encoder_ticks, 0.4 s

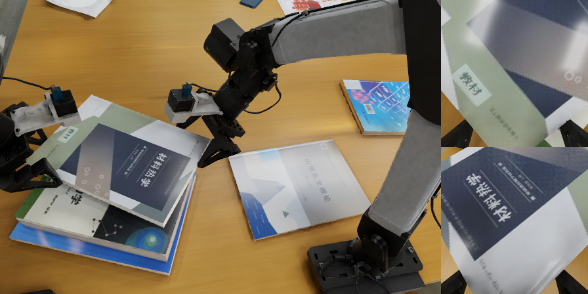R joints 32 104 68 -43 -40 -72, 243 -29 94, -22 62 -75, 95 31 -2, 95. L joints -7 76 48 -53 21 62, 228 222 103, 11 -37 -92, -94 -33 2, 95. Camera -112 28 567, 58 -18 -80, -18 -98 9
2412,3233,2816,1561,1595,1231,95,1971,2908,2596,1441,2286,2752,95

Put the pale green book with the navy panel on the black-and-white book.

2500,3157,2757,1694,1549,1316,95,2035,2751,2497,1402,2381,2812,95
